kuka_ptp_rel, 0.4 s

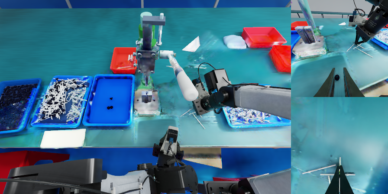R joints 11 99 50 -23 -3 -8, 333 -236 14, 29 12 -95, 34 -94 -1, 3. L joints -83 121 54 26 -61 -41, 197 -94 50, 91 -26 -32, -25 -97 6, 21. Camera 51 1 580, 51 0 -86, 0 -100 0

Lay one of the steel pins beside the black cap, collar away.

R: PTP_REL {A1 -0.32, A2 -1.63, A3 -0.03, A4 0.09, A5 -0.48, A6 0.08}
R: GRIP(0.0)
L: PTP_REL {A1 9.88, A2 -7.93, A3 -10.12, A4 1.06, A5 2.53, A6 1.41}
L: GRIP(29.8)
